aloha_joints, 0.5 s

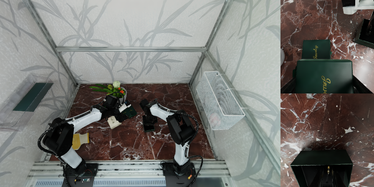R joints 30 108 71 -51 1 25, 296 -135 29, 2 0 -100, 10 -99 0, 17. L joints -29 97 63 -19 15 25, 349 51 106, 36 -52 -77, -86 -51 -5, 85. Camera -115 -59 905, 63 -1 -77, -1 -100 0
[-0.512, 1.691, 1.101, -0.338, 0.266, 0.436, 0.89, 0.527, 1.888, 1.247, -0.895, 0.019, 0.428, 0.18]

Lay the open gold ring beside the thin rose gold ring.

[-0.512, 1.691, 1.101, -0.338, 0.266, 0.436, 0.86, 0.524, 1.889, 1.225, -0.878, 0.015, 0.425, 0.13]
